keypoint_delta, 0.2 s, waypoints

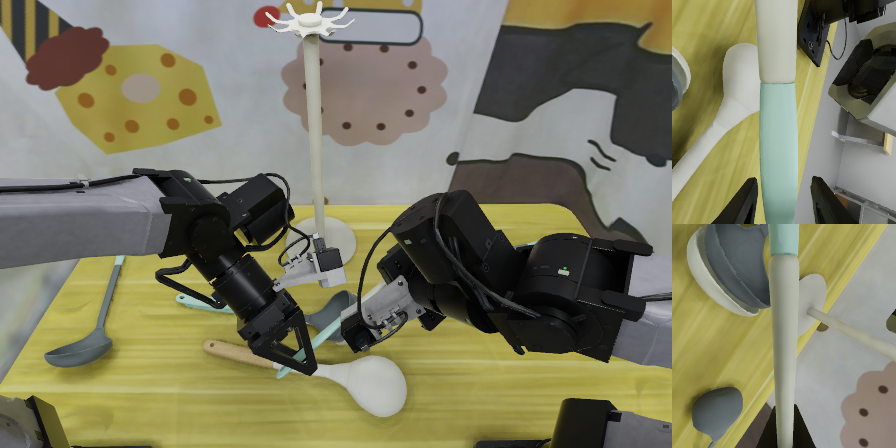R 79 402 274, -30 71 64, -55 -68 49, 6. L -39 427 162, 60 63 -49, 27 -74 -62, 40. Camera 552, 0 75 67, 100 0 0

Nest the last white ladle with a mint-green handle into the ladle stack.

R500500500495495502501503496 L497498505499505503501497496
